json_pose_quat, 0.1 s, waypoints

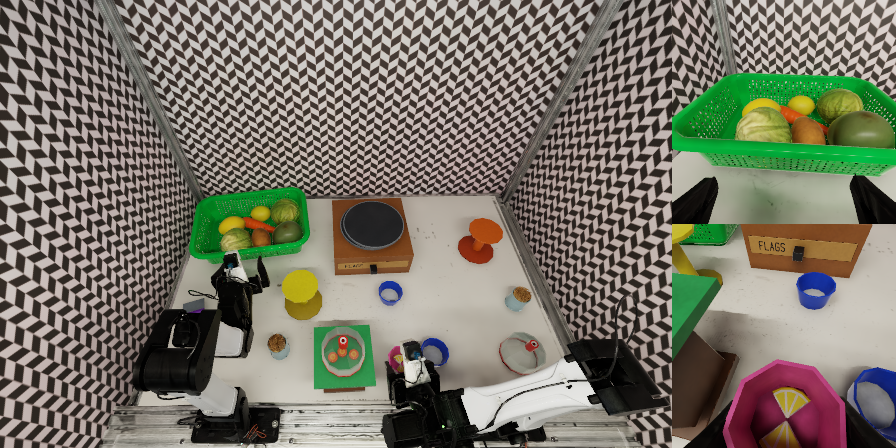R 112 -86 95, 81 21 -54, 24 -97 -1, 64. L 371 334 128, 97 20 -16, 20 -98 1, 93. Camera -111 55 892, 63 1 -77, 0 -100 -2
{"right": {"position": [0.112, -0.086, 0.095], "rotation": [0.064, -0.872, -0.102, -0.475], "gripper": 0.064}, "left": {"position": [0.371, 0.334, 0.128], "rotation": [0.061, -0.756, -0.082, -0.647], "gripper": 0.093}}

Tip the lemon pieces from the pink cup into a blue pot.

{"right": {"position": [0.086, -0.130, 0.045], "rotation": [0.040, -0.864, -0.076, -0.497], "gripper": 0.022}}
